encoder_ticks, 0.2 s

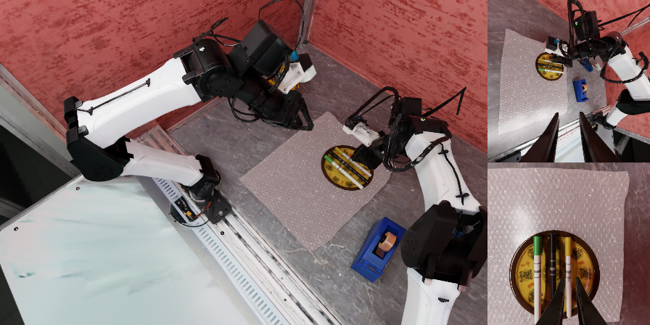R joints 37 146 134 -62 -20 -50, 409 75 53, 0 41 -91, 100 -1 0, 16. L joints -19 52 65 -57 20 -36, 216 169 286, 52 -54 -66, -5 -79 61, 29. Camera -99 -10 738, 31 37 -87, 75 -66 -2
2467,3713,3574,1338,1823,1481,16,1837,2636,2787,1395,2278,1643,29

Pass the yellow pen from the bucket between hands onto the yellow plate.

2455,3590,3488,1283,1817,1467,16,1837,2636,2787,1395,2278,1643,30
